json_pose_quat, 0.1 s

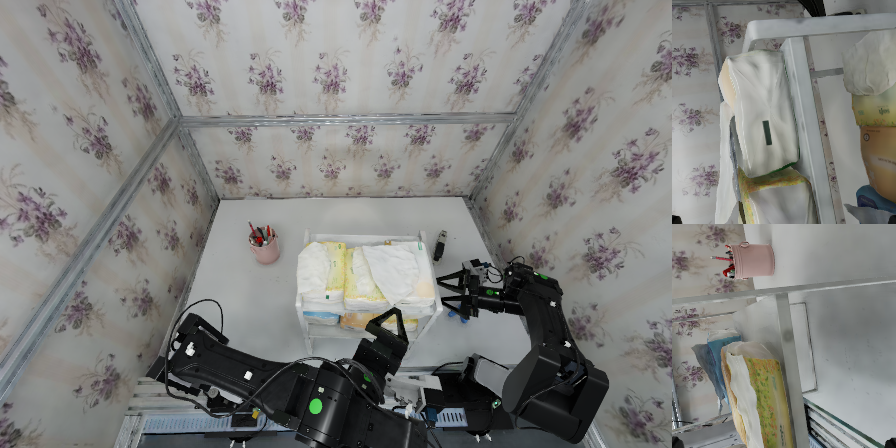R 199 -231 195, 38 84 -38, -18 -34 -92, 91. L 37 -34 369, 81 -49 -31, -25 19 -95, 92. Camera -131 69 876, 64 -2 -77, -2 -100 1
{"right": {"position": [0.199, -0.231, 0.195], "rotation": [0.545, -0.811, 0.183, -0.109], "gripper": 0.091}, "left": {"position": [0.037, -0.034, 0.369], "rotation": [0.295, -0.387, 0.712, -0.506], "gripper": 0.092}}

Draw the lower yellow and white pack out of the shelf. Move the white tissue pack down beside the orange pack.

{"right": {"position": [0.194, -0.203, 0.187], "rotation": [0.543, -0.810, 0.188, -0.112]}, "left": {"position": [0.045, -0.053, 0.370], "rotation": [0.278, -0.383, 0.714, -0.516], "gripper": 0.093}}
